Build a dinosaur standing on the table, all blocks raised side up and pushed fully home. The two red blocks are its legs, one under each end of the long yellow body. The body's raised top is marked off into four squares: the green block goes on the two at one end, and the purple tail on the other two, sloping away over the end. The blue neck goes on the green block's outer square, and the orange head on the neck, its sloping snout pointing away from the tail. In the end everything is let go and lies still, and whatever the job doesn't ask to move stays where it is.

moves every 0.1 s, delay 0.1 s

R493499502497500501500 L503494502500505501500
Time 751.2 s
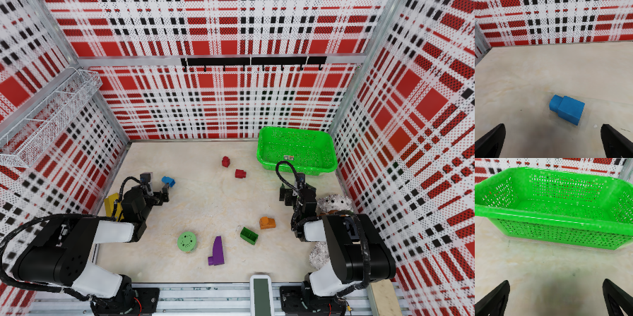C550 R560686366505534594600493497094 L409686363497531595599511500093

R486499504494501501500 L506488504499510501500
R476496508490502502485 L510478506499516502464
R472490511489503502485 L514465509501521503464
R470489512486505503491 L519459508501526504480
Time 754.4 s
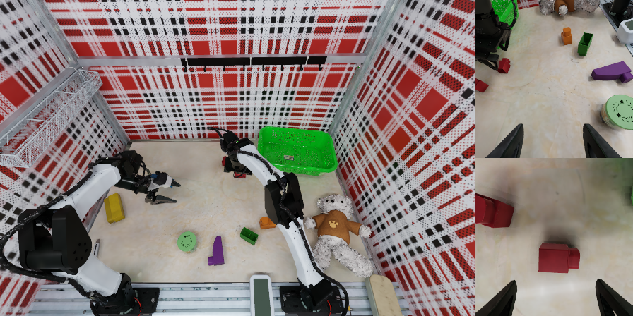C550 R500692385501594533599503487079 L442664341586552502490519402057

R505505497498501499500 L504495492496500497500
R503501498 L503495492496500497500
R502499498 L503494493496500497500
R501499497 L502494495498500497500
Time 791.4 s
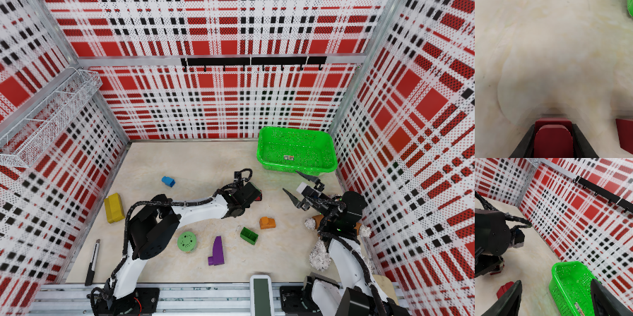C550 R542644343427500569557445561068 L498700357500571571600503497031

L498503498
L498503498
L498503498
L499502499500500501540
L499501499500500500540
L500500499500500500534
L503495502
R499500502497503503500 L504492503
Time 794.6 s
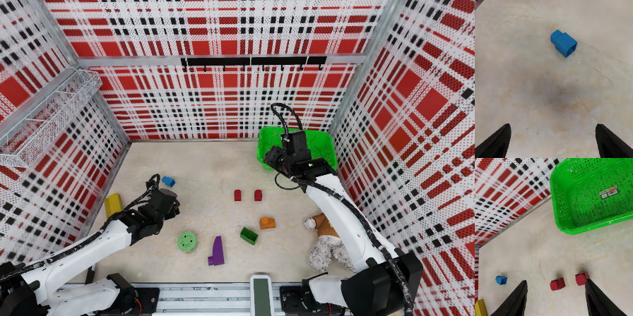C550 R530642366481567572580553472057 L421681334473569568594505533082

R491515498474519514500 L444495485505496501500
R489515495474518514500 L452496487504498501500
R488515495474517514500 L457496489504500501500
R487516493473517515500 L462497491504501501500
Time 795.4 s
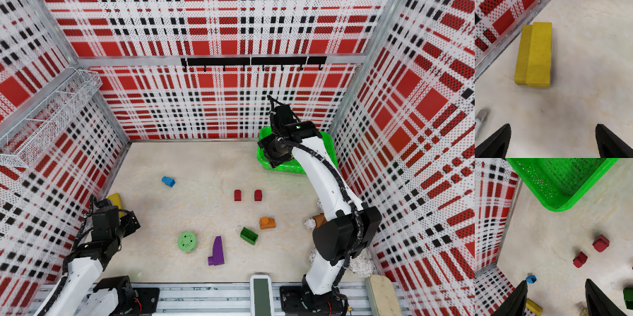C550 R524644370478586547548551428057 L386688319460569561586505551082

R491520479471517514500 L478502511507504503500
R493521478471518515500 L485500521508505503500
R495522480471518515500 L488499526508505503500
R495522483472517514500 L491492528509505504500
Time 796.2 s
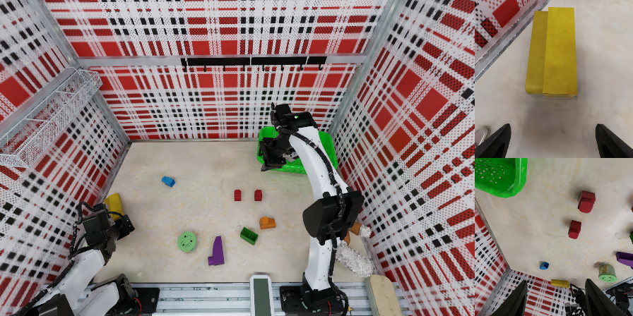C550 R520650365464591520512526404057 L377698321461570560586504550082

R490529494489504502500 L496483512507502503500
R493523496492502501500 L497484511506502503500
R495516497494502501500 L498485510506502503500
R496513496495501501500 L498485509506501503500
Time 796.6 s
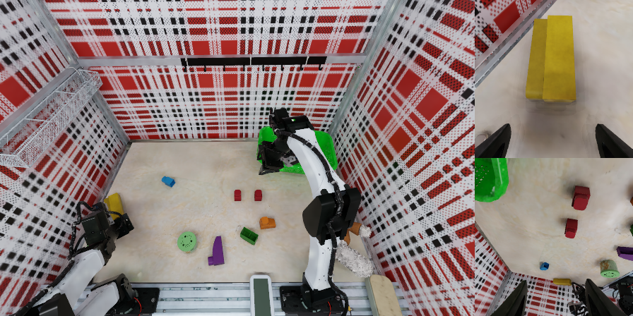C550 R519654364462591516507520402057 L377697322461568562586504550082

R496513494494500500500 L498487508505501502500
R497512493494500500500 L498490506504501501500
R497510493494500500500 L499494504
R497510493494500500500 L499495503
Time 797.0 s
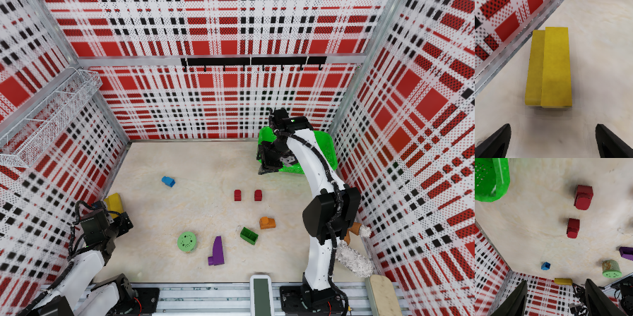C550 R518655365461591517506521402057 L376695324461565565587504549082

R498508495495500500500 L499495503
R498508495496500499500 L499496502
R499506496497500499500
R499503498
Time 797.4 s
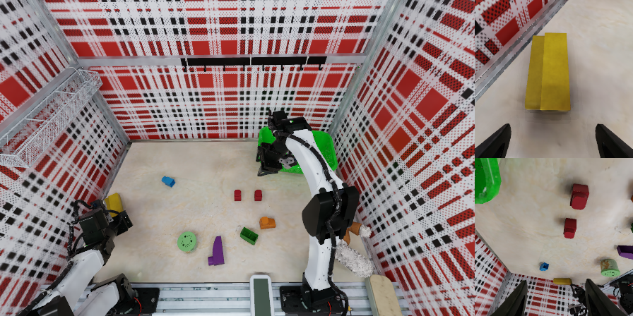C550 R518657364461591513506517402057 L376694325461564566587503549082

R500501500
hold
R501499501
R501498501
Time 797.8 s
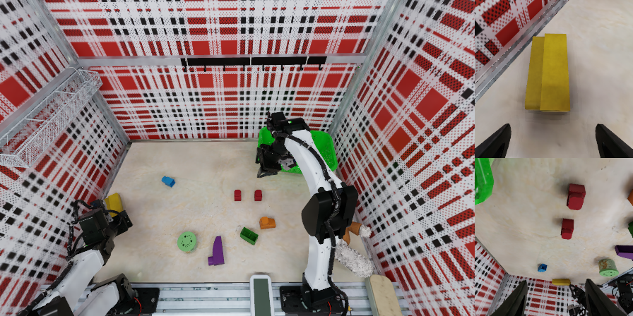C550 R517658363462592512506515401057 L376694325461564566587503549082

R501498501
R501498501
R501498501
hold
R501498501
hold
L495506503
L491510508
L487513513
L487509516502502502500
L489500516504502503500
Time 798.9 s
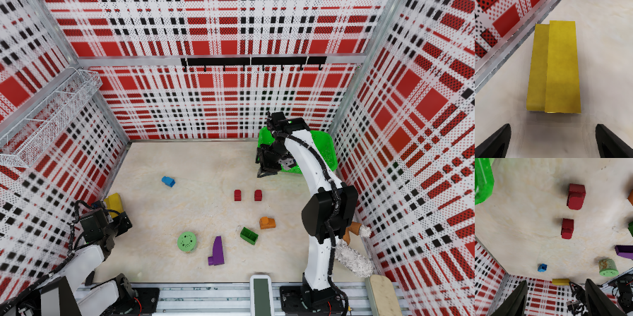C550 R517658363462592512506516401057 L374699325461568562587503550082

L491496518506502503500
L493496518505502503500
L494500515504502502500
L494501512503501502500
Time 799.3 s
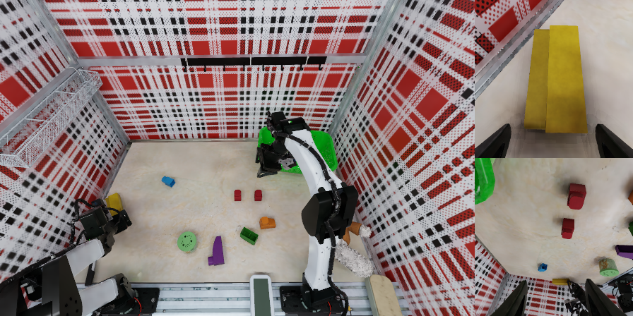C550 R517657363461591512506516401057 L371701328461567564587503549082

L495500511503501502500
L495500511503501502500
L495501511503501502500
L496501509
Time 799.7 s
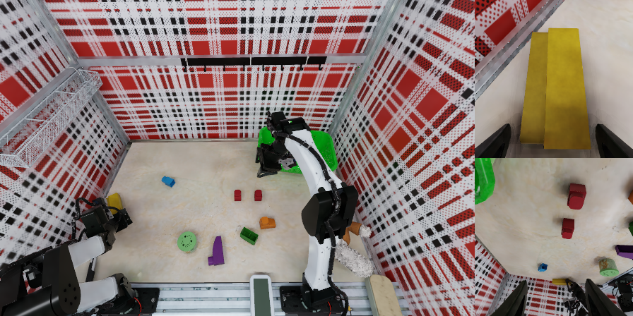C550 R517657363461591512506516401057 L370702331461566564587504549082

L497500507502501501483
L498498505502501501483
L498497504502500501491
L499499503
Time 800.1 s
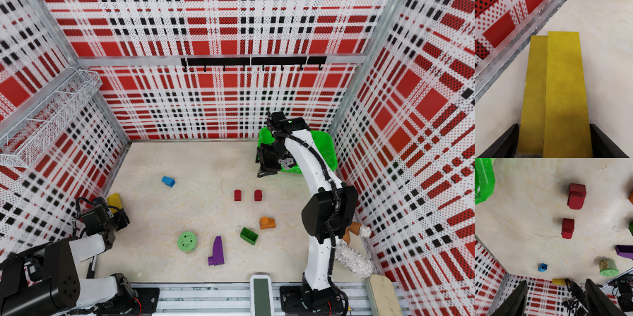C550 R517657363461591512506516401057 L369702332461565565587503549066

L500500503
L500500502
L500500501500500500460
L501500501500500500460
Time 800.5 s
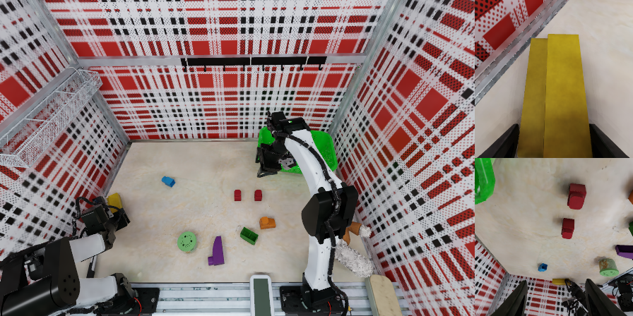C550 R517657363461591512506516401057 L369702332461565566587503549066

L501500501500500500460
L501500500500500500460
L500500500500500500460
hold
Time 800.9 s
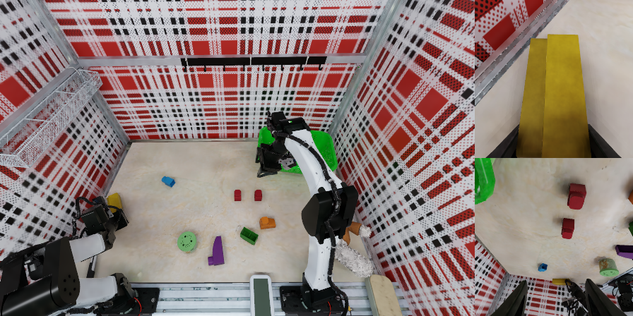C550 R517657363461591512506516401057 L369702333461564566587503549056

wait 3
L499486502503500501490
L499472503505500502490
L502462506505502504490
L505461507504503504490
L514471508502506507490
L523482508500509510490
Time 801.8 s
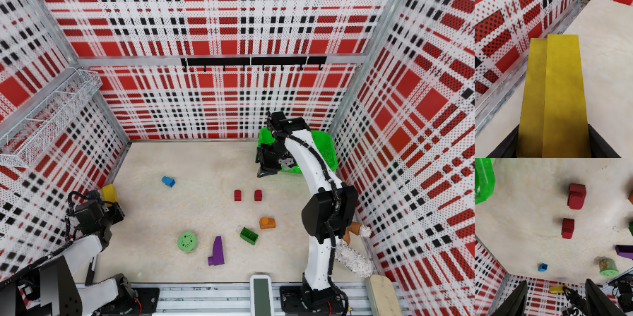C550 R517657363461591512506516401057 L369690337459556572588503547056

L530486509501511514490
L531485510503512517490
L532485510505512520490
L532486510507511521490
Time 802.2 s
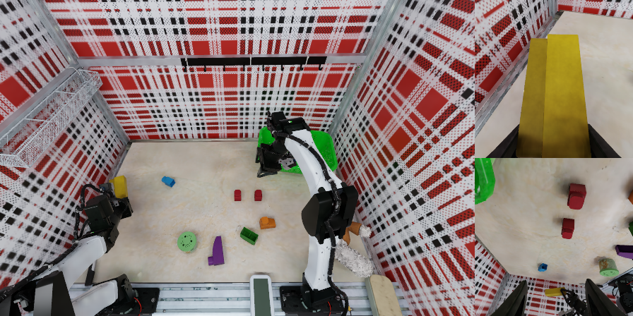C550 R517657363461591512506516401057 L379684342465549580593512533056

L535485510509512523490
L536482511510512524490
L542482513512513526490
L547481514513515528490
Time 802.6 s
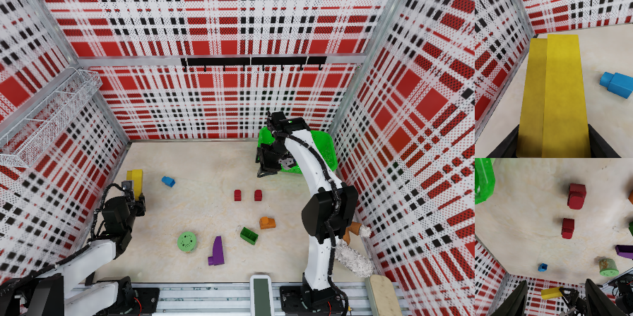C550 R517657363461591512506516401057 L393680347472536589594530517056

L553480514515517530490
L554476514517517531490
L555473513518517530490
L554471512519517529490
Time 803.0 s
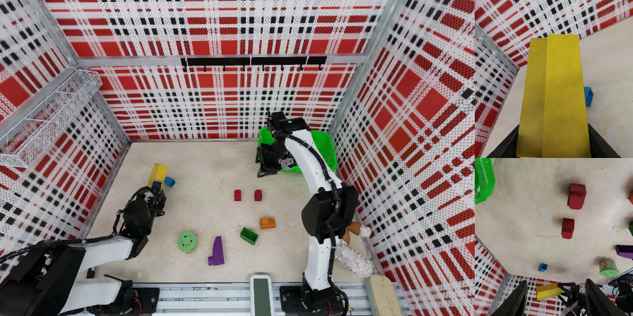C550 R517657363461591512506516401057 L412679354487522597584554499056

L552469511519517527490
L552468512520517526490
L553469511519517524490
L554474509517518524490
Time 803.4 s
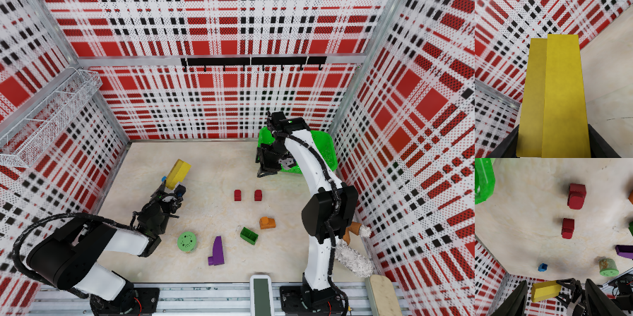C550 R517657363461591512506516401057 L430674359504508600565575492057

L555478507516519524490
L556482506515519524490
L558487504513520525490
L559489503512520525490
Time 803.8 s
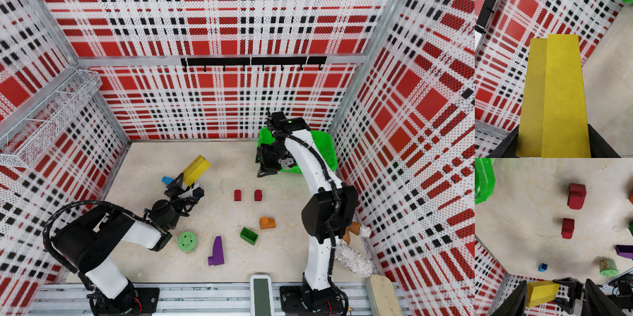C550 R517657363461591512506516401057 L447668363523497597545589492057

R504500492 L559491501512520526490
R507499483 L559497500511520526490
R513495471 L559504498509520527490
R516488464 L558508497508520528490
